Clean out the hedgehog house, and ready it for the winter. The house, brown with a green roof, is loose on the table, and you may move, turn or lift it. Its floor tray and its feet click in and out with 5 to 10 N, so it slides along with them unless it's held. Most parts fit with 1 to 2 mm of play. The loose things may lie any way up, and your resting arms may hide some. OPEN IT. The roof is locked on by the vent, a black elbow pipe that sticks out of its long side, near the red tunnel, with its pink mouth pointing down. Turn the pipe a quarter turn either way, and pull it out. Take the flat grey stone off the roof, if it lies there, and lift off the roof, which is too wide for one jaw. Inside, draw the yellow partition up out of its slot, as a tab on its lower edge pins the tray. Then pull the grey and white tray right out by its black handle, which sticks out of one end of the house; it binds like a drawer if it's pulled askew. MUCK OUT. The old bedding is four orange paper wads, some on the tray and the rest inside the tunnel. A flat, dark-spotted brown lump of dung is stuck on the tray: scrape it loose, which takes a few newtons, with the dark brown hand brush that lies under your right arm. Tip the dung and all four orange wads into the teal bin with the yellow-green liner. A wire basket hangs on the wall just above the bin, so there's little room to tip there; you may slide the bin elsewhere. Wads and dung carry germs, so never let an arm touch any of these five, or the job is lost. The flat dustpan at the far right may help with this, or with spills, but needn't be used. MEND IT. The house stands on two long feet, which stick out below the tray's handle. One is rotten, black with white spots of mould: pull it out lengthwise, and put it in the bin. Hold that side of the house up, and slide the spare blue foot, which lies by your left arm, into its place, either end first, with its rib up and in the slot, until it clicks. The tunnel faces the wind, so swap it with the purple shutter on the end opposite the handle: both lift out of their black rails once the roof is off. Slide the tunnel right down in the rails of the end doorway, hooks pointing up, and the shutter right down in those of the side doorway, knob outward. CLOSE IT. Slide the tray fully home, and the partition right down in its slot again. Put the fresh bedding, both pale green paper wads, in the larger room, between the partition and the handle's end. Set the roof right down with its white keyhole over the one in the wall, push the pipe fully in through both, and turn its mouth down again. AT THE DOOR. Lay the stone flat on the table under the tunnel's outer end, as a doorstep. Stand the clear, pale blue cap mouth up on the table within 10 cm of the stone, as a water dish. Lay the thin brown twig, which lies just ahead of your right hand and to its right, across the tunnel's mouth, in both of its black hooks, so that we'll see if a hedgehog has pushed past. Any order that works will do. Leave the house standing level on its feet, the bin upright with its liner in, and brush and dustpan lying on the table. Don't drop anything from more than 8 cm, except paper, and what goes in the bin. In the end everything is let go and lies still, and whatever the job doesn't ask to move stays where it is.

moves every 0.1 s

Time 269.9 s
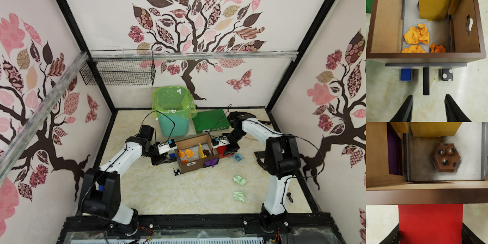C549 R554706370463592490473499596060 L479697355555582516527501404043

R502501496
R502501497
R501501497
R501501498
R501501498
R501500498
R501500499500500500490
R500500499500500500522
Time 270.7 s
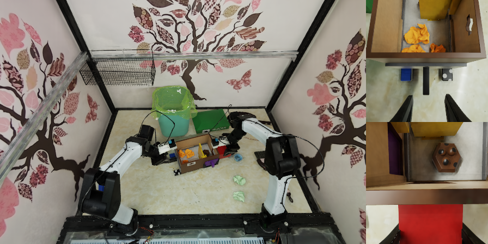C549 R554706369463592490474500596060 L479697355555582516527501404043

R500500500500500500522
R500500500500500500519
R495496507504500503500
R494494508505500504500
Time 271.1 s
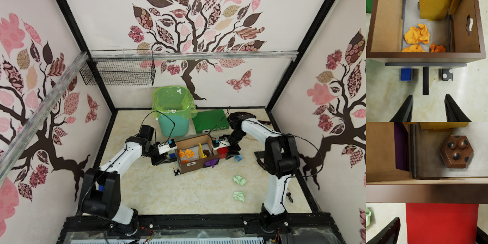C549 R555707367467593486474505596081 L479697355555582516527501404043

R494494508505500504500
R495482508505500504500
R495470508505500504500
R489450507504500507500
R484432506504500511500
R473435504502501519500
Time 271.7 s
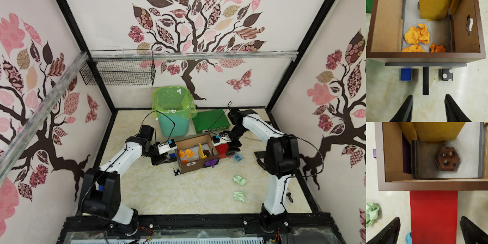C549 R554698369464592486474504596081 L479697355555582516527501404043

R465444499499501525500
R456455495497500529500
R449459498497500531500
R458467503500500525500
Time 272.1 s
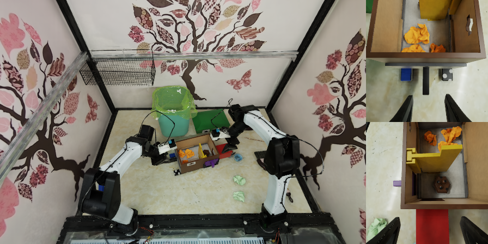C549 R545688366447582481474505596081 L479697355555582516527501404043

R455469504499500525500
R456472506499500525500
R459474507499501524500
R461476508500501524478
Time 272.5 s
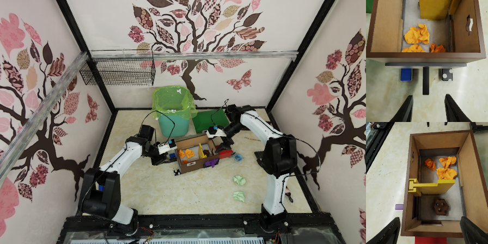C549 R536684365434572477473506596076 L479697355555582516527501404043

R464476510501501523478
R467479510501500521488
R470482509501500519500
R476483509502500516500
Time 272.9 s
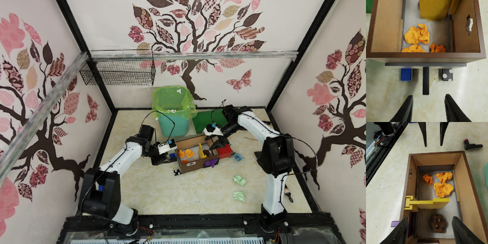C549 R530682365426562475473506596059 L479697355555582516527501404043

R479485508503500514500
R481489507503500513500
R481493507503500512500
R481496506502500512500
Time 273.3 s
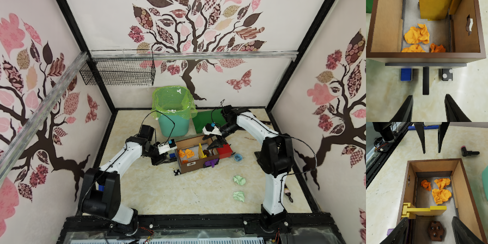C549 R527682366422558475473505596059 L479697355555582516527501404043

R482496506502500511500
R484494506503500510500
R487492507503500510500
R488490506504500509500
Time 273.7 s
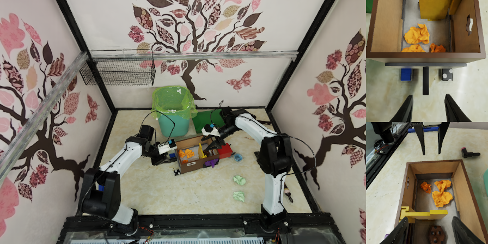C549 R526683365421556475473506596059 L479697355555582516527501404043

R489489506504500509500
R490490506503500508500
R490489506503499508500
R491489505503499507500
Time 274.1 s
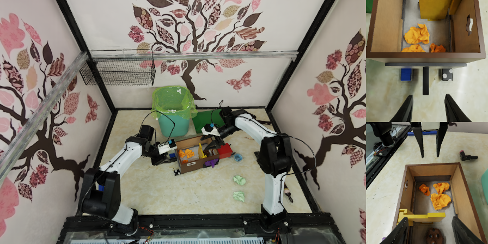C549 R525683366419553475473504596059 L479697355555582516527501404043

R493492504503499505500
R495494504503500503500
R498495504
R500497503
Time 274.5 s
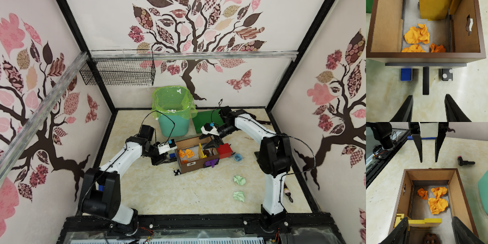C549 R523682367417551476473501596059 L479697355555582516527501404043

R500497501
R501498501
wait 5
R499506500
R497511500
R495515501
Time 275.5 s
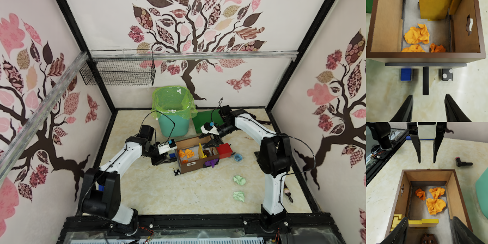C549 R522681368417551477473499596059 L479697355555582516527501404043

R495518499500501499500
R496520497
R497520497
R497516498
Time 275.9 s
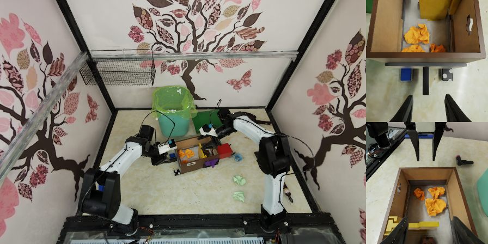C549 R521685368417550478474499596059 L479697355555582516527501404043

R497516498
R498516497
R499514497
R500512497
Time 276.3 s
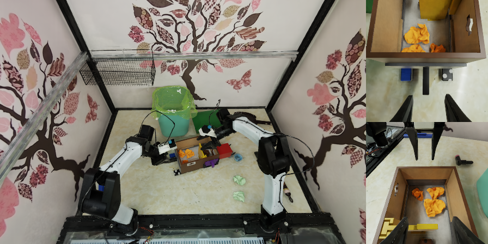C549 R520686368416550478474498597059 L479697355555582516527501404043

R501511497
R501511496
R501511496
R501510496
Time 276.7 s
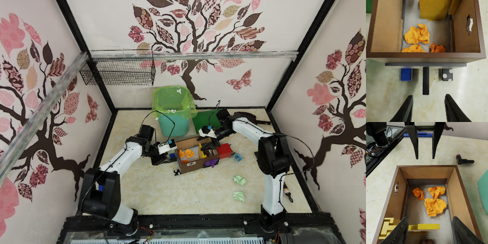C549 R520687368417550478474499597059 L479697355555582516527501404043

R500507498
R500505499
R501503500
R501502500
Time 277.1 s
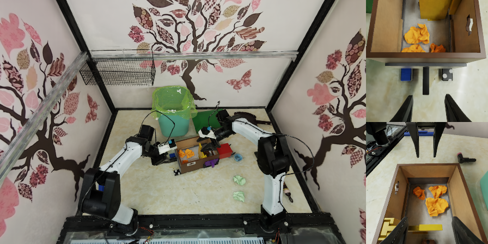C549 R520688367417551478474500596059 L479697355555582516527501404043

hold
hold
hold
R500501500500500500460
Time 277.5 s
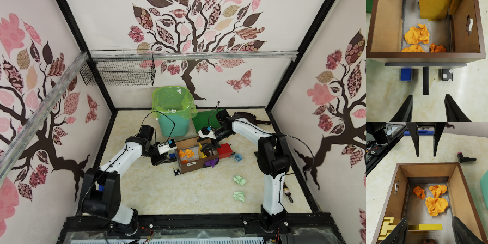C549 R520689367417551478474500597050 L479697355555582516527501404043

R500500500500500500460
R500500500500500500460
R500500500500500501475
R500500500500500501475
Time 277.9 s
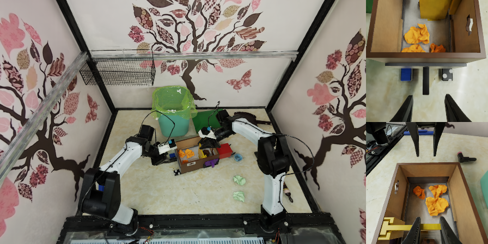C549 R520689367417551478474500597026 L479697355555582516527501404043

R500500500500500501475
R499492499499500502490
R498485497498500504490
R498475497498500504490
R498466497498500504490
R499463499500500502490
R500462500501500501490
R501470499
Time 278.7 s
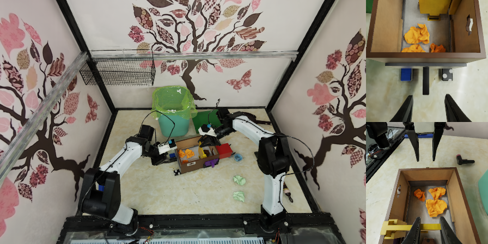C549 R520684367417551477474502597026 L479697355555582516527501404043

R501476498
R501481498
R500482499503499501490
R500481500503499502490
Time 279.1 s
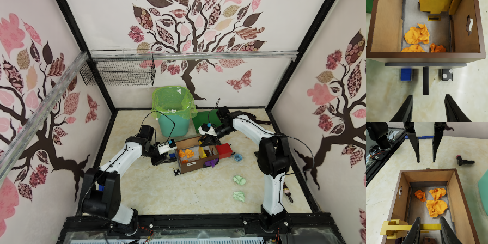C549 R520683367418552477474502597026 L479697355555582516527501404043

R500481500503500502490
R500485499503500502490
R500489499
R500490499
